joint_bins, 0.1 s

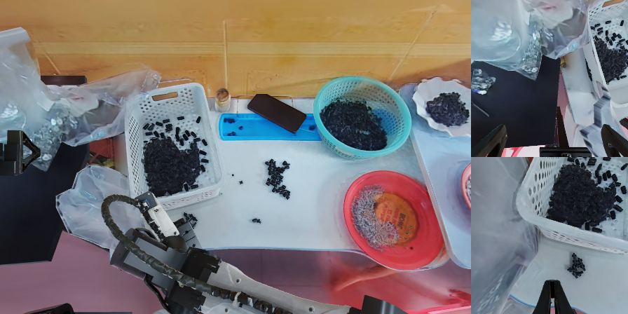R joints 67 76 43 -22 24 30, 193 43 102, 59 32 -74, 49 -87 1, 6. L joints 12 77 98 -84 5 12, 273 272 297, 45 0 -89, -2 -100 -1, 93. Camera 40 -101 728, 46 0 -89, -1 -100 0

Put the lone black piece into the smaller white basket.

116 137 151 111 118 124 0 128 128 128 128 128 128 255
